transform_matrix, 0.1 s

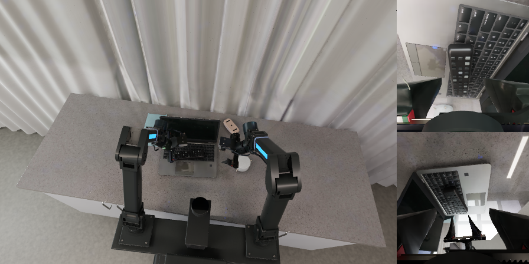R 346 -95 161, 7 56 -83, -100 10 -1, 84. L 380 140 75, 13 -49 -86, 97 22 2, 68. Camera -129 14 1128, 52 3 -86, 9 -100 2
right matrix: -0.073 -0.995 0.067 0.346 -0.822 0.098 0.561 -0.095 -0.565 -0.014 -0.825 0.161; gripper: 0.084
left matrix: -0.182 0.975 0.130 0.380 0.844 0.223 -0.487 0.140 -0.504 0.021 -0.863 0.075; gripper: 0.068

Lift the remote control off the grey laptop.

right matrix: -0.082 -0.995 0.050 0.344 -0.821 0.096 0.563 -0.094 -0.565 0.005 -0.825 0.158
left matrix: -0.180 0.977 0.115 0.377 0.843 0.214 -0.494 0.138 -0.507 0.008 -0.862 0.073
